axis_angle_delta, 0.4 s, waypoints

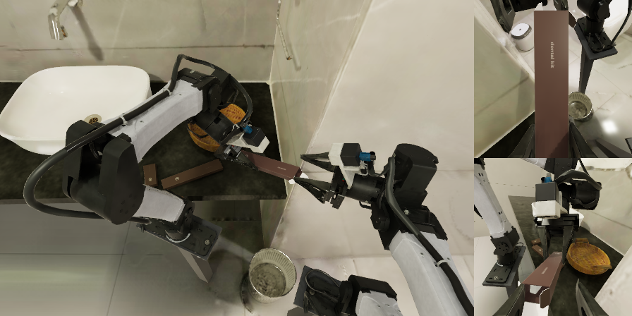R 169 -23 245, 2 99 -10, 99 0 12, 50. L 182 83 194, -2 -80 -60, -96 17 -21, 32. Camera -146 -15 705, 51 24 -83, 41 -91 0

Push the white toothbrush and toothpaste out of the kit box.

right position: 0.1 -0.5 0.1; rotation: -0.42 0.65 -0.63 0.9; gripper: 5.0
left position: 0.0 -0.1 0.1; rotation: -0.85 -0.51 -0.10 0.8; gripper: 1.6
